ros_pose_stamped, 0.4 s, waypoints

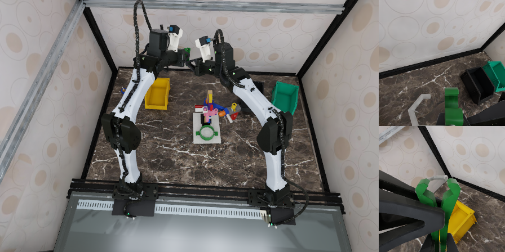R 495 87 323, 48 82 -30, 70 -57 -44, 12. L 511 99 351, 68 -56 -48, -45 -83 34, 12. Camera -156 48 978, 46 3 -89, 5 -100 0
right_pose: {position: {x: 0.4946, y: 0.0873, z: 0.3229}, orientation: {x: -0.774, y: -0.224, z: -0.430, w: 0.407}}
right_gripper: {position: 0.0119}
left_pose: {position: {x: 0.5108, y: 0.0995, z: 0.3511}, orientation: {x: 0.850, y: -0.125, z: 0.437, w: 0.267}}
left_gripper: {position: 0.0120}

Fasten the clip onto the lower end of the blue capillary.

right_pose: {position: {x: 0.4947, y: 0.0869, z: 0.3217}, orientation: {x: -0.774, y: -0.222, z: -0.430, w: 0.409}}
right_gripper: {position: 0.0577}
left_pose: {position: {x: 0.5112, y: 0.1004, z: 0.3504}, orientation: {x: 0.851, y: -0.126, z: 0.437, w: 0.263}}
left_gripper: {position: 0.0000}
